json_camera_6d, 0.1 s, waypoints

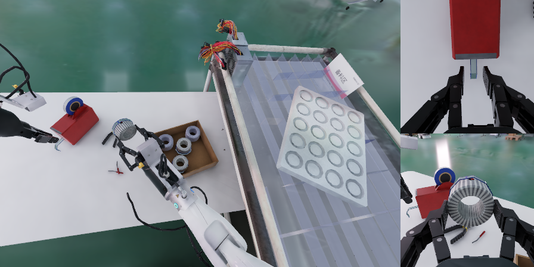R -232 -2 559, -69 -63 37, 72 -54 43, 62. L -532 17 628, -3 26 96, 88 47 -10, 26. Camera 717, 15 -47 -87
{"right": {"position": [-0.232, -0.002, 0.559], "rotation": [0.068, -0.560, -0.826, 0.722, -0.543, 0.428], "gripper": 0.062}, "left": {"position": [-0.532, 0.017, 0.628], "rotation": [0.478, -0.843, 0.245, 0.878, 0.468, -0.102], "gripper": 0.026}}

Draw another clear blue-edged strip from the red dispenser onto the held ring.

{"right": {"position": [-0.231, -0.003, 0.559], "rotation": [0.067, -0.560, -0.826, 0.726, -0.541, 0.426], "gripper": 0.045}, "left": {"position": [-0.531, 0.014, 0.629], "rotation": [0.482, -0.842, 0.242, 0.876, 0.471, -0.103], "gripper": 0.026}}
